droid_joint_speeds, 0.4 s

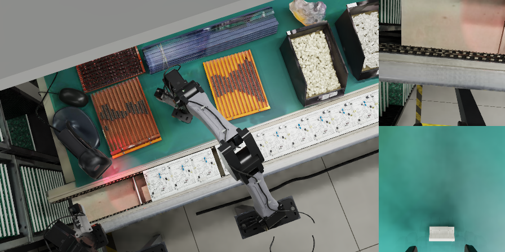R joints 17 132 108 -62 -1 -29, 437 -88 33, 4 4 -100, 71 -70 0, 41. L joints 36 58 42 -65 5 30, 142 320 104, 17 2 -99, 9 -100 0, 30. Camera 149 -5 1337, 18 -6 -98, -33 -94 0

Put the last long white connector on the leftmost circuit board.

[0.00, 0.02, -0.05, 0.07, 0.00, -0.01, 0.54, 0.00, 0.00, 0.00, 0.00, 0.00, 0.00, 0.67]
